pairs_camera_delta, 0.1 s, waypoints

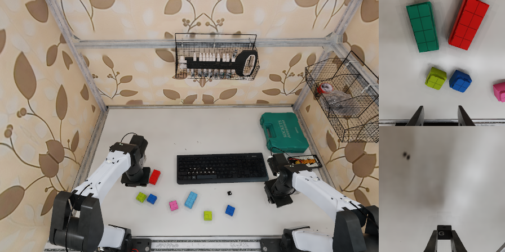R 341 307 852, 1 63 78, 27 75 -61, 14. L -201 240 840, 1 64 76, 100 0 -1, 36. Camera 905, -1 -63 -78

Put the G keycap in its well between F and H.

R: position x=-26 y=-22 z=-3 rotation rx=+1.5 ry=-5.0 rz=-7.7 grip=-14 | L: position x=+0 y=-1 z=+0 rotation rx=-0.1 ry=+0.0 rz=+0.0 grip=+1
